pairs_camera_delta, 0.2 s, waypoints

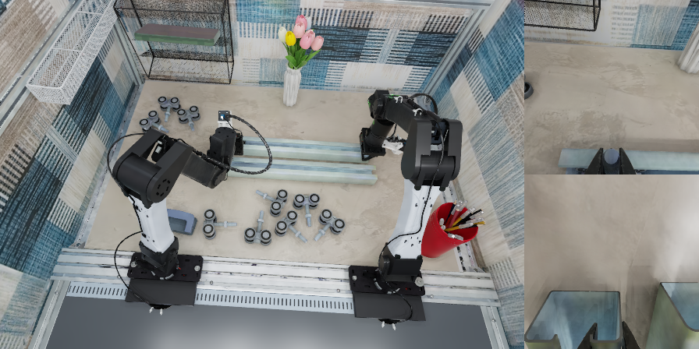R 350 -63 1027, -2 52 86, -7 85 -52, 17. L -102 -139 993, 8 -61 79, 100 3 -8, 11. Camera 877, 2 -51 -86

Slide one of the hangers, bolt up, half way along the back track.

R: position x=+0 y=+3 z=+5 rotation rx=-0.4 ry=-0.1 rz=-0.2 grip=-11 | L: position x=+88 y=+3 z=-3 rotation rx=-0.8 ry=+0.0 rz=+0.1 grip=-11
